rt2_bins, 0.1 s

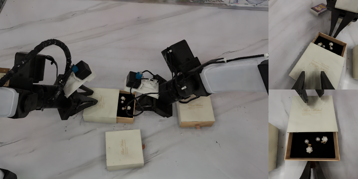R 285 21 26, -2 70 -72, 100 1 -1, 10. L 282 156 58, 40 -72 -57, -87 -50 1, 30. Camera -111 9 707, 55 4 -83, 8 -100 1

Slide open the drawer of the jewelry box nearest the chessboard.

0 128 128 128 128 128 128 234 128 128 126 128 127 128 172
